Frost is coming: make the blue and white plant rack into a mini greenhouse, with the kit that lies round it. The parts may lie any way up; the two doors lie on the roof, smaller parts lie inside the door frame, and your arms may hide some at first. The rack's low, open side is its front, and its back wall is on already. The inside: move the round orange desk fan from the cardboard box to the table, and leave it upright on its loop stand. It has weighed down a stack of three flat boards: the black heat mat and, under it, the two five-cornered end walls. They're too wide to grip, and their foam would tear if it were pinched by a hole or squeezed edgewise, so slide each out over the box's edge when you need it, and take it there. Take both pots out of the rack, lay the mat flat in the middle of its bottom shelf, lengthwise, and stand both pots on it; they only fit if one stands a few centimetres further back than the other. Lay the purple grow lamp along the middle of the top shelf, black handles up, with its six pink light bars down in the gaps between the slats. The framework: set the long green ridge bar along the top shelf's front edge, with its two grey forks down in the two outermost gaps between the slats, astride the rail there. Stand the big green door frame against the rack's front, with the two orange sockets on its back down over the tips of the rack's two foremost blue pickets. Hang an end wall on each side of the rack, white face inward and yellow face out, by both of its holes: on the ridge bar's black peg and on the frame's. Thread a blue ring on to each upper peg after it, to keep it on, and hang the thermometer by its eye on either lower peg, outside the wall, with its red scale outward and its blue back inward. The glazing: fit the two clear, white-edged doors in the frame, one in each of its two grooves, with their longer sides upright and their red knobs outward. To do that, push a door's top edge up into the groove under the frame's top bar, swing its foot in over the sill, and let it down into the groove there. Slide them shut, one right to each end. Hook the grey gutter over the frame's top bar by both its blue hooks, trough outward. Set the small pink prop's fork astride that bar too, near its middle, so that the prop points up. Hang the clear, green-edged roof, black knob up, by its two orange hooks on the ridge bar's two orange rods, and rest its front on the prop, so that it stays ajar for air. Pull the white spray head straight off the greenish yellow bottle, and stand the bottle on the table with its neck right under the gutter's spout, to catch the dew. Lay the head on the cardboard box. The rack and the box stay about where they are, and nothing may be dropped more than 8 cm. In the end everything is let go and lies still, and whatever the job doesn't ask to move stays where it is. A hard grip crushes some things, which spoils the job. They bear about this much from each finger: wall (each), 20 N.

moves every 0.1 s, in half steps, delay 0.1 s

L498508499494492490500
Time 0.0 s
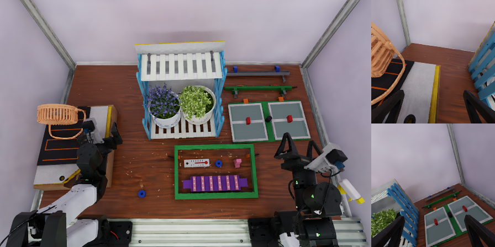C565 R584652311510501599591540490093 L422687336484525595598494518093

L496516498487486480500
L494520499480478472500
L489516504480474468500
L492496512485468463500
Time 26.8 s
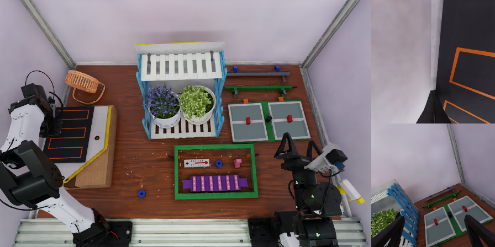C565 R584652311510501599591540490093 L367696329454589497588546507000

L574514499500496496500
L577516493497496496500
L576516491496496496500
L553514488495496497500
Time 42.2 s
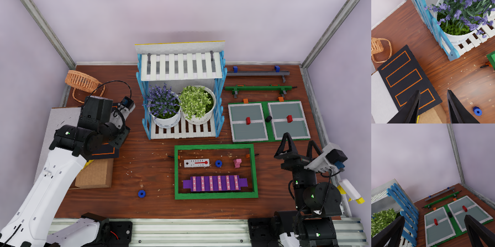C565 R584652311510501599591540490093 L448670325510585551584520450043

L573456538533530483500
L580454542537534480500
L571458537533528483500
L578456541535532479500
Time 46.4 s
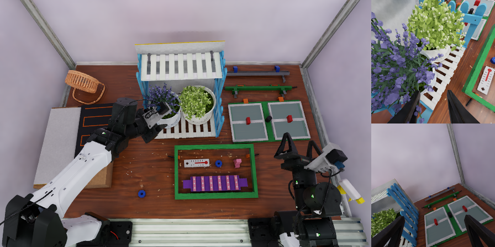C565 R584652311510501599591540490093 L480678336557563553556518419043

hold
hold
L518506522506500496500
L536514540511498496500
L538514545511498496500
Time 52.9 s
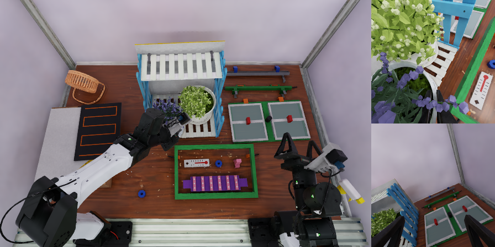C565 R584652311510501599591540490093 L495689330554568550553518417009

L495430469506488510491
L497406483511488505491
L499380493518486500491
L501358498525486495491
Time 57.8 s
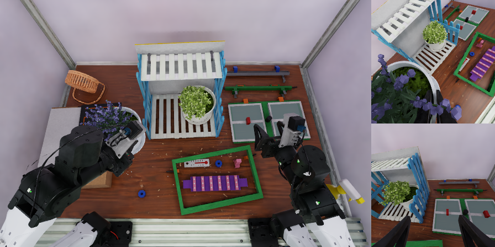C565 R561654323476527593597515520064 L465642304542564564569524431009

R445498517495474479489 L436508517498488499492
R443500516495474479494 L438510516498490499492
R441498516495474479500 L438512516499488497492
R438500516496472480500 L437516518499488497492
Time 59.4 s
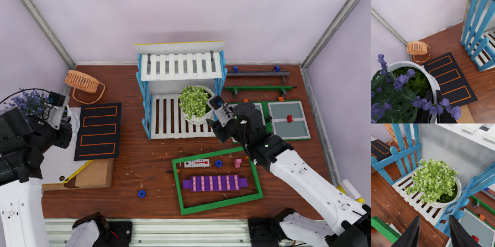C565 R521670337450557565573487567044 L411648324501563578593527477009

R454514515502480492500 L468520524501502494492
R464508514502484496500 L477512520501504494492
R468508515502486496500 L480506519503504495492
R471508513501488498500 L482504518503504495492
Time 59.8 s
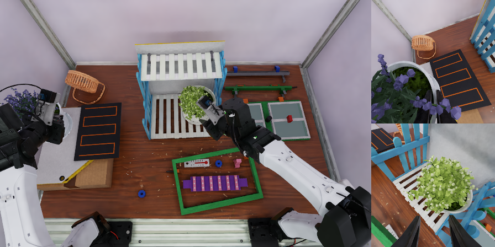C565 R516674339448561560567485573044 L403652327498565576595526481009

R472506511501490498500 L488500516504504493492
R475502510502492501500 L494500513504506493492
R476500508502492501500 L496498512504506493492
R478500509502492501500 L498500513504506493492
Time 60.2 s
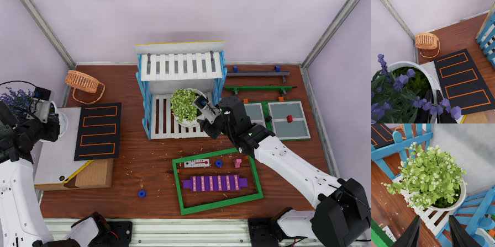C565 R514677340448563558564484575044 L398653329496566575596525484009

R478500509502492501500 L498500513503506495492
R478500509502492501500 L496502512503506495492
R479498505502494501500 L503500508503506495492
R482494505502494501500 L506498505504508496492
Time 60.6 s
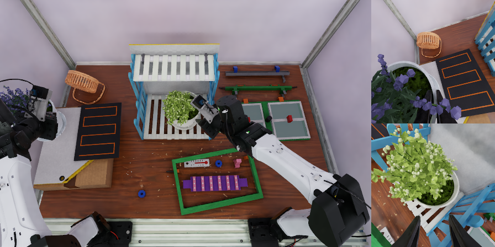C565 R513678341447563557563484576044 L396654330495566575596524485009

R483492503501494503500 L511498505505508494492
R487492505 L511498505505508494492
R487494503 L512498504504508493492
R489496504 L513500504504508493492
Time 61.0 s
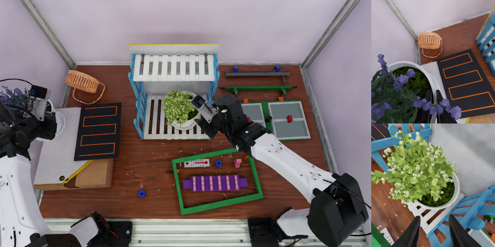C565 R512678342447563556562483577044 L395653330495566575596524485009

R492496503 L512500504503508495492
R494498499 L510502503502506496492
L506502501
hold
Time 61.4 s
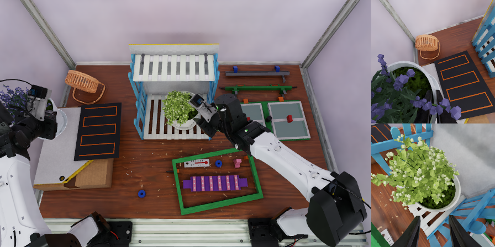C565 R511678342445563556561484578044 L397653330499565576596522482009

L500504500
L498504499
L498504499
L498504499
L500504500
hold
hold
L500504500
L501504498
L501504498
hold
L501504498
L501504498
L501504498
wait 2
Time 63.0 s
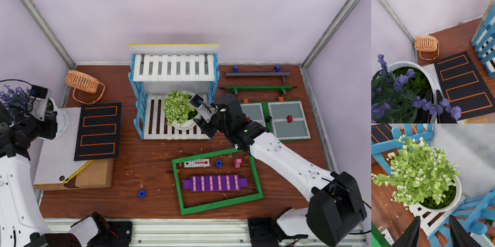C565 R510678342445563555560484578044 L397653331499565576596522482009

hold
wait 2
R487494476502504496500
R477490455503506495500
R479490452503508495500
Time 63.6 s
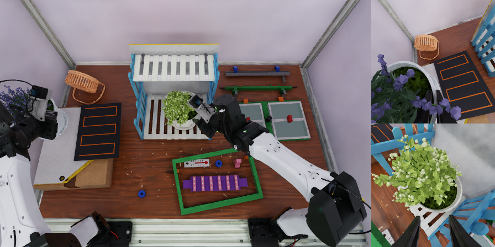C565 R508678340445563555560483578044 L397654330499565576596522482009

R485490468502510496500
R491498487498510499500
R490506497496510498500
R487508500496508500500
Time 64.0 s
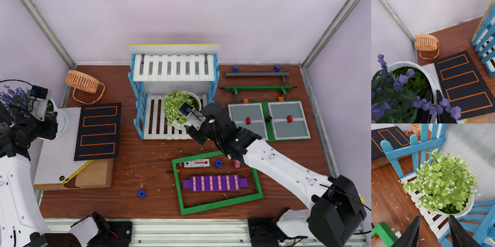C565 R502676335445562556559482579044 L397654330499565576596522482009

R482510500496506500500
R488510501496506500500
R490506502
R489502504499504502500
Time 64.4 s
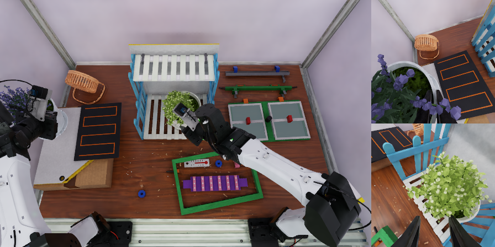C565 R498677334445563555559483579044 L397654330499565576596522482009

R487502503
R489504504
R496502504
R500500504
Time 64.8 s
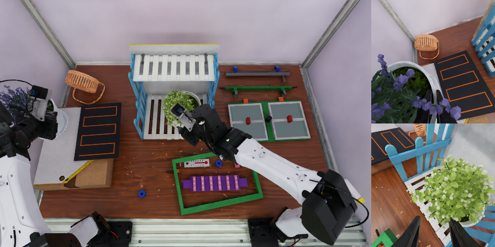C565 R496678334444563554559483579044 L397654330499565576596522482009

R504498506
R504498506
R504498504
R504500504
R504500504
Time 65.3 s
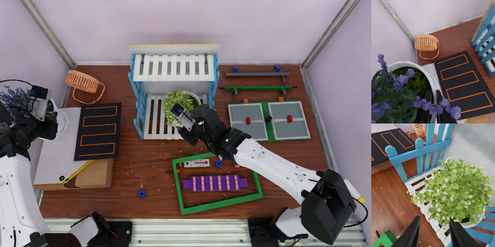C565 R495678334444563555559484579044 L397654330499565576596522482009

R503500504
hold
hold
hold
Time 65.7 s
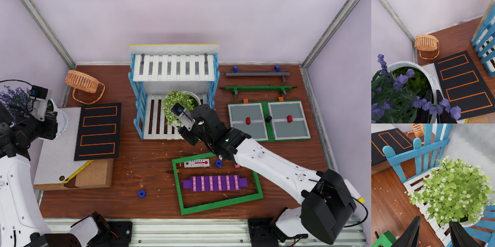C565 R496678335445563556560484578044 L397653330499565576596522482009

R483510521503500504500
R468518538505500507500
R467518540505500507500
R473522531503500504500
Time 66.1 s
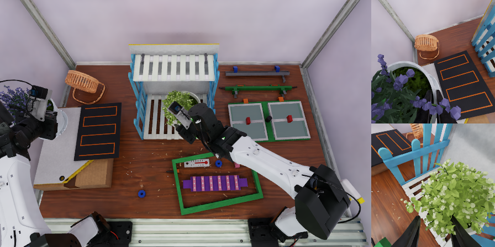C565 R493680338445562556561483578044 L397653330499565576596522482009

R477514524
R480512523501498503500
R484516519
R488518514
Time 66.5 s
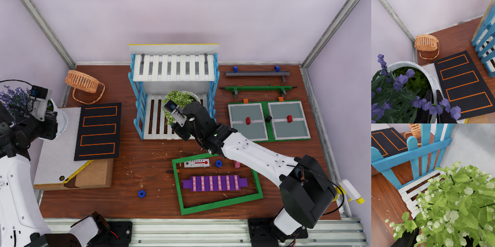C565 R489684341445561557561483578044 L397653330499565576596522482009

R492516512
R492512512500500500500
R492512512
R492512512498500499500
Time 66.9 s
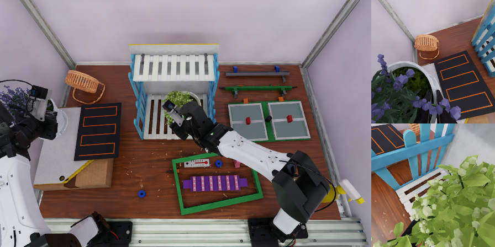C565 R488687343445562556561483578044 L397653330499565576596522482009

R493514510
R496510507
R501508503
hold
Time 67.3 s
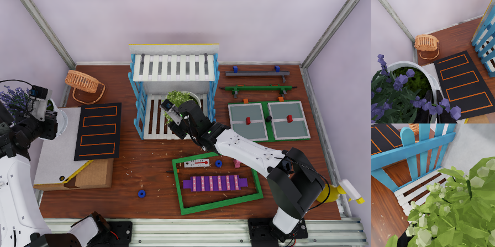C565 R486688344445562556561484578044 L397653330499565576596522482009

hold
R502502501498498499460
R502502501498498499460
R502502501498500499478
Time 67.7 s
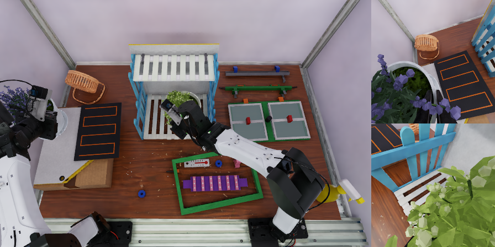C565 R486688345445562556561483578015 L397653330499565576596522482009

R504506497498498499493
R502506496498498499493
R502506496498498499493
R502506496
R502506496
R502506496
R502506496
R502506496
R502506496
R502504496
R502506496
R490504488499502497493
R481502480499506497493
R475504470499506493493
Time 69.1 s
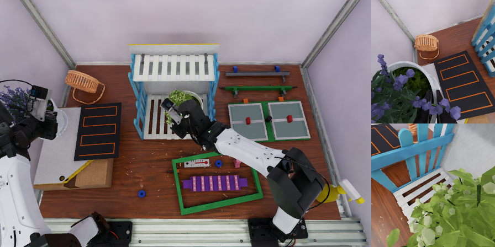C565 R486688345445562556561484578008 L397653330499565576596522482009

R473506460496506489493
R482500446496506485493
R493492437495506482493
R500472428495504482493
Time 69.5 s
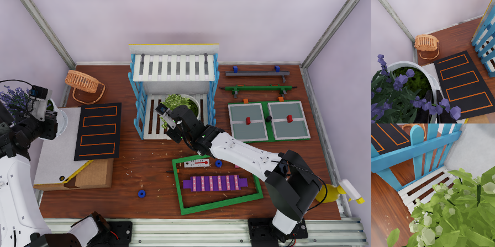C565 R483689340450564558562480576008 L397653330499565576596522482009

R504456419495500484493
R508432421494498490493
R509410433
R509382451
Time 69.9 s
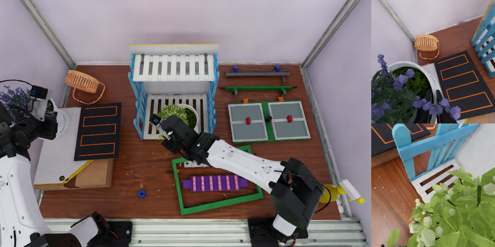C565 R482688328455572552558479579008 L397653330499565576596522482009

R502358463509504509493
R490328475518504518493
R493352488520504519493
R491346491523504520493
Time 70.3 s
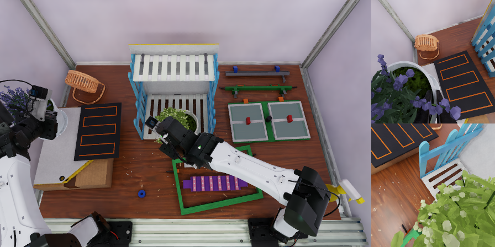C565 R481677321455575548556482581007 L397653330499565576596522482009

R499382497521506517493
R502404501518508513493
R504420504518508513493
R505424507518508513493
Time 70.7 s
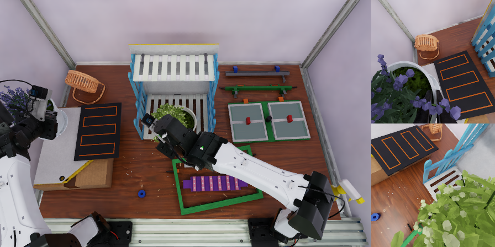C565 R480670319453573549556482581007 L397653330499565576596522482009

R502420510520506514493
R500420509520506514493
R500424509517504515493
R498440508514504512493
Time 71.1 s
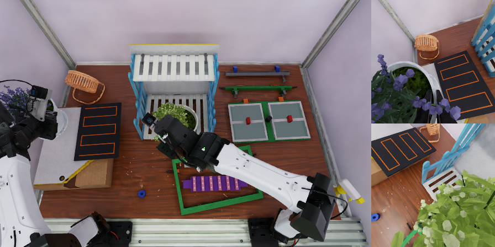C565 R481666319452571552558480579007 L397653330499565576596522482009

R496468507508502506493
R495494506
R494510504
R495514502
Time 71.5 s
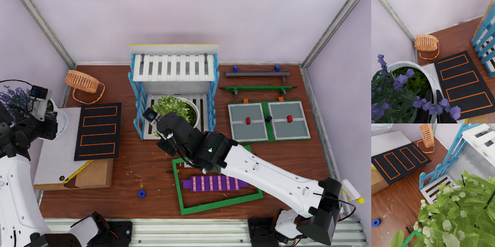C565 R481659320450565557560479577007 L397653330499565576596522482009

R495514502
R495514502
R496514500
R496514500
R496514500
R496510498
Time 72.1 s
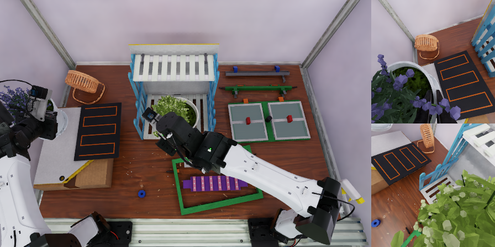C565 R481659320450565557560479577007 L397653330499565576596522482009

R498506499
hold
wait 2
R518492482496498498493
R536486469496496496493
